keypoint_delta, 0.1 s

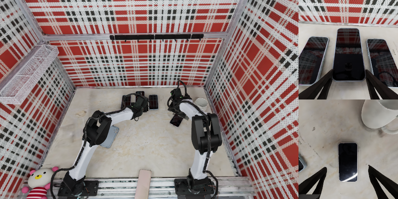R 210 805 550, 23 91 36, 84 1 -55, 96. L -70 841 647, 0 63 78, 100 -3 3, 74. Camera 881, 0 77 64, 100 0 0

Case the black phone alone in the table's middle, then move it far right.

R500500500496500502504500498 L498520499494509492509504496
